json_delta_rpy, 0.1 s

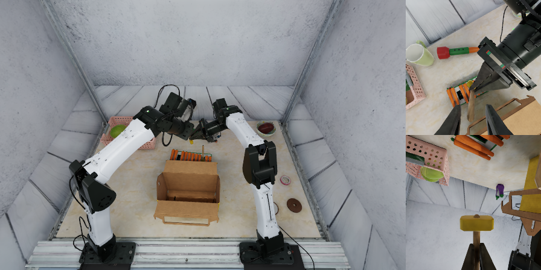R 422 -8 220, -12 89 -45, -95 -24 -22, 7. L 394 7 301, 58 -30 -76, -52 -85 -6, 31. Camera -145 -56 875, 66 0 -75, 0 -100 1

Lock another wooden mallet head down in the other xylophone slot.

{"right": {"grip": 0.00}, "left": {"grip": 0.23}}
